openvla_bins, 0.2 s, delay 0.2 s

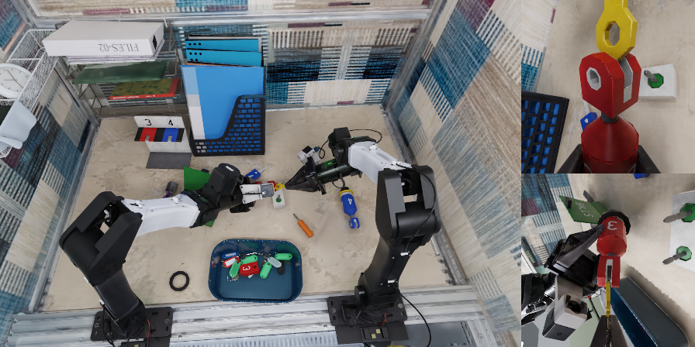R 82 34 881, -89 34 30, 45 61 65, 3. L -22 47 939, 54 -14 83, 18 98 5, 41. Camera 889, 0 -56 -83

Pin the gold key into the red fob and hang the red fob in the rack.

125 128 129 126 130 127 0 128 127 127 128 128 128 0
